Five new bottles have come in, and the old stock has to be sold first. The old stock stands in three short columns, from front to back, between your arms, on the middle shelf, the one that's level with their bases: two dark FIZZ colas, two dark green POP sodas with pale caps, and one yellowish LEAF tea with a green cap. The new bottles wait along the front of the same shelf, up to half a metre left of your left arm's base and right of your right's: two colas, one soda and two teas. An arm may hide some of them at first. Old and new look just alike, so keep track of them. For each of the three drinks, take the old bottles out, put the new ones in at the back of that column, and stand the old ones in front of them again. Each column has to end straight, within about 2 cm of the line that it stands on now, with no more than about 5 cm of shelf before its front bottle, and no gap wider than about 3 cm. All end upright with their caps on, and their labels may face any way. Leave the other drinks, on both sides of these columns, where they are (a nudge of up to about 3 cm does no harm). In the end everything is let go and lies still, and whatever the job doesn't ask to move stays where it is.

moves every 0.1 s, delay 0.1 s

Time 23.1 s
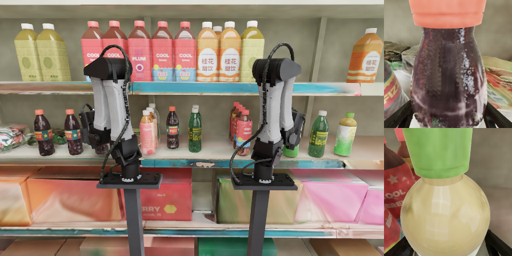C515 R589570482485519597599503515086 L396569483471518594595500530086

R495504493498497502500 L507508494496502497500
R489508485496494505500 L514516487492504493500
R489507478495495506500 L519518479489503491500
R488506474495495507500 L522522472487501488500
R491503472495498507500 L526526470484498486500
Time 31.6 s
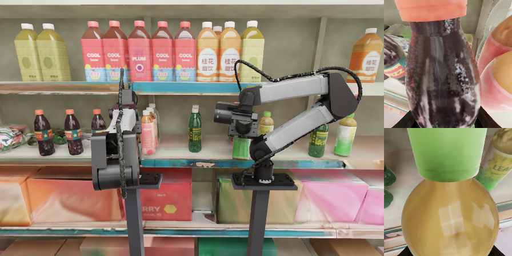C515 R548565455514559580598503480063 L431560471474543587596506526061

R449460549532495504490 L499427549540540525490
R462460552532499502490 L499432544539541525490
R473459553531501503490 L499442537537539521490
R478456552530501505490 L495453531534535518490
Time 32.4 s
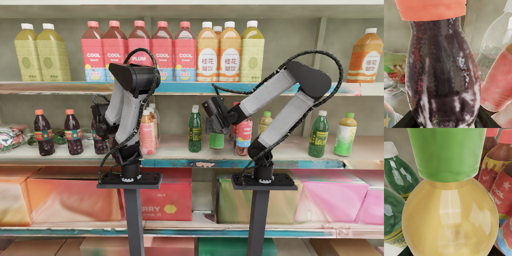C515 R531561482505530595600505493063 L423569486509525596599493492061

R492449561532492509490 L509465507520515514490
R495452565531492508490 L506470505516510512490
R497458565528493507490 L506479503511507509490
R496461562525494506490 L506487502508506505490
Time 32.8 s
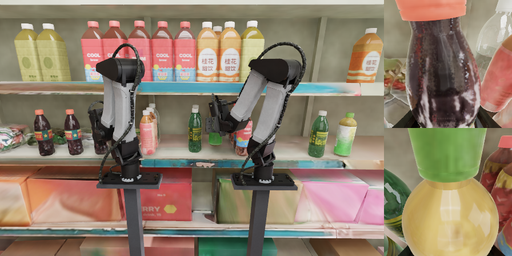C515 R534567499504524597600499497063 L423568487514518597599496486061

R491450551525495509490 L507494500504505503526
R490442541525496511490 L507499499502505502526
R494448525522498511490 L507499499502504502522
R499455515520501510490 L507500499501504500500
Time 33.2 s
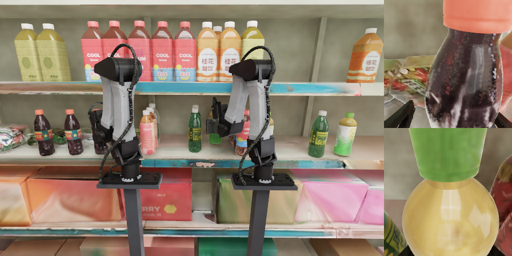C515 R533568512500519598600500500063 L423568487515518597599497485086

R502469508515502507490 L506500499501503500500
R502479506511501505490 L506499499501503500500
R503489503506501502525 L506500499501503500500
R504500501501501500525 L506500499500503500500
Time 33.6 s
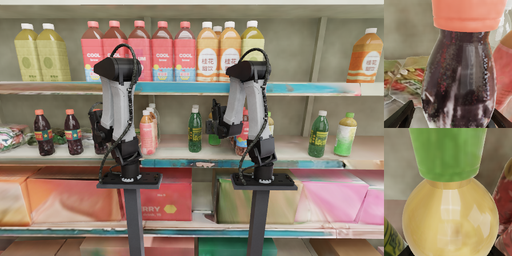C515 R533570513500520598600500500064 L424568487515517597599498485086

R504499500501501499521 L506500499500503499500
R504503500 L505500499
R504503500 L504500499
R504503500 L502500499
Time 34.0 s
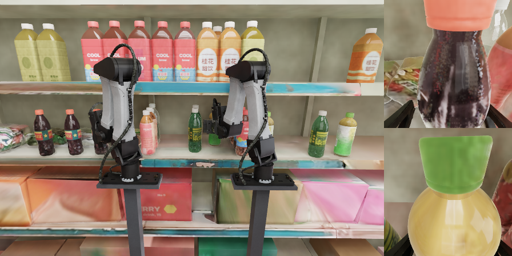C515 R533569513500518598600501500086 L425568487517517597598497483086

R504503500
R504503500
R504502500
R504501500
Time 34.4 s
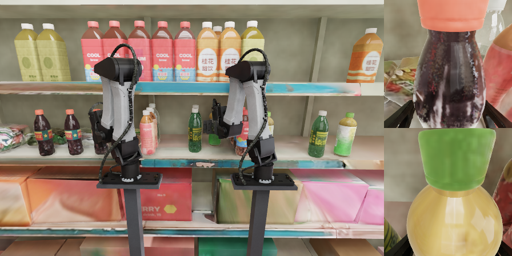C515 R533570513500518598600500500086 L425569487518517597598497482086

R503501500
R502501499
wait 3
R506501489499502500500 L505504492498503499500
R511503480498505500500 L511509484496506496500
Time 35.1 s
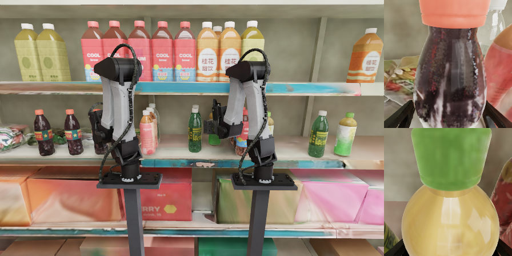C515 R534570512501519598600499499086 L425569486518518597598496482086

R513501466497506499500 L510509476496505495500
R510494458499507500500 L510509472495504494500
R508494449498507499500 L503507471496499495500
R507498446497508498500 L498504472496496496500
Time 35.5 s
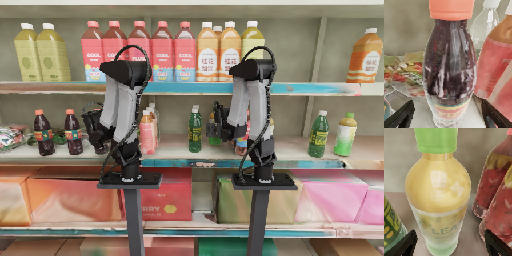C515 R537570499505521598600496496086 L424568478517519597599497484086

R502498445498506498500 L479501473497488498500
R499497445499505498500 L463496474499481501500
R483492451501498501500 L442490476501477503500
R469488457503492504500 L427484478503475505500
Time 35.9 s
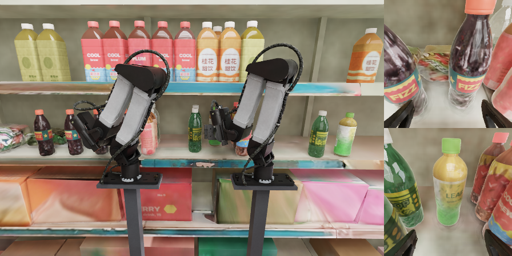C515 R531566482501519598600497500086 L413568469496521598600499504086

R459490467503486504500 L418481481503476506500
R454493473504482504500 L414480483503476506500
R464498482502485503500 L423481488503479506500
R472500487502488502500 L430481492503481507500
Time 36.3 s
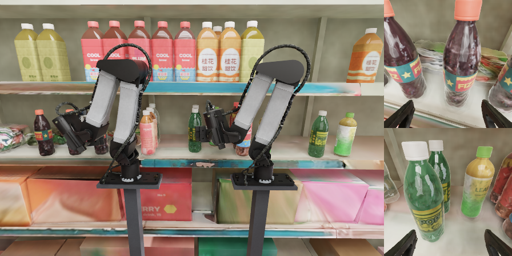C515 R517566473484517597599498517086 L389566464474519595596499527086

R482497492501493503500 L448488498502487504500
R488496495501495502500 L462494501502491503500
R491495496500496502500 L477495502501495502500
R493496497500497502500 L486497501501496501500
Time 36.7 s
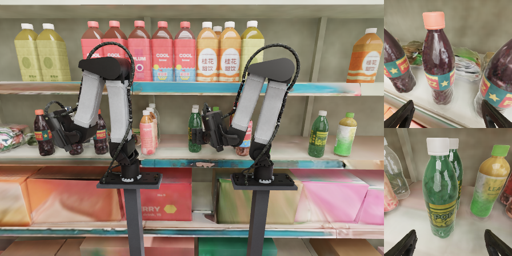C515 R515566472480516597598498521086 L377565463464517592593500536086

R493497497500497502500 L491495501501497502500
R493497497500497502500 L492496501
R494497498500497502500 L493497502
R495497499 L494499502
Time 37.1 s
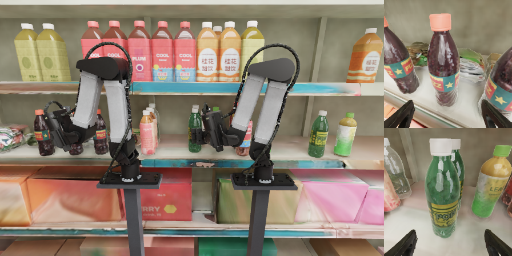C515 R514566471478516596597498522086 L376564463462516591593502538086

R497497500 L495499502
R498497500 L496498501
R498497500 L497498500
R499498500
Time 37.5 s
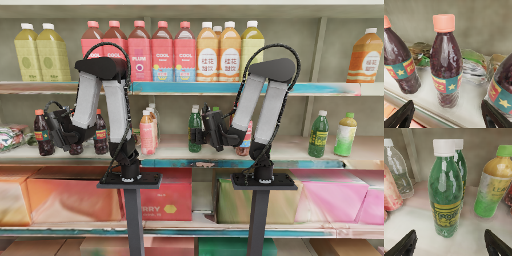C515 R513566471477516596597499524086 L374563464461516591592502539086

hold
hold
hold
R496502508500504501500 L491503507500498500500
R490503516499507503500 L482505513500496500500
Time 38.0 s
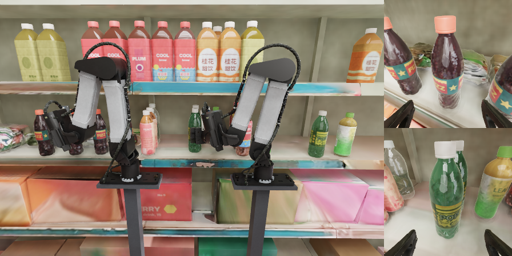C515 R512565471476515596597500524086 L374564464461516591592502539086

R485508528499509501500 L477508524501496499500
R486511537498509499500 L476507529501496499500
R492512540498509498500 L480504531501497500500
R494510538498506498500 L483502530500498500500
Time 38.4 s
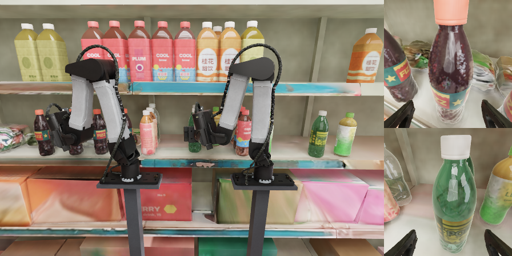C515 R507567481485517597599501515086 L368568475462517591592499539086

R499508530499505498500 L489501524500499501500
R502508523499505498500 L494502519500501501500
R503508513499503497460 L497502509500500500460
R503507507499502497460 L498501503500500500460
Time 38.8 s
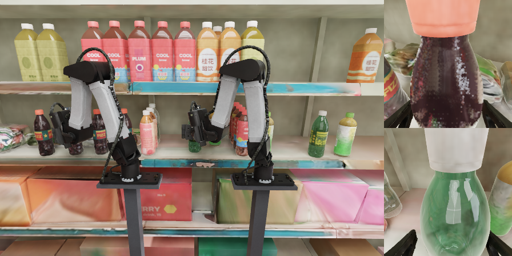C515 R506568489491516598600501509067 L366569482463517591593499537067

R503508504498501497460 L498499500500499501460
R502508503498501497460 L499499500500500501460
R502506504499501498460 L498496500500500502460
R502503504499501499460 L497492501501500503460
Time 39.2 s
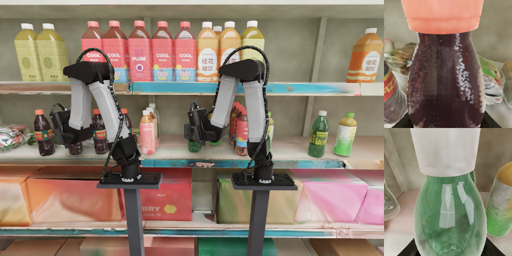C515 R506568490491517598600501509063 L366569482463517591593499538062

R503490505501503503490 L497477502502501508490
R505478506502506506490 L496461503503502512490
R518478495499509505490 L506462490500500510490
R531479485497512504490 L516464477497499508490
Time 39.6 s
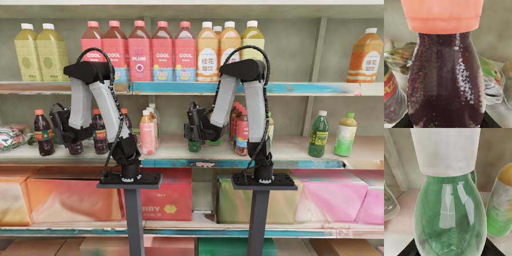C515 R506567490492519598600500508063 L367568482463519591593497538062

R547482473495516504490 L532467461494495506490
R556487464493517504490 L543475448491492502490
R562495462492517502490 L552484452490490499490
R565499463491517500490 L555492460490489497490
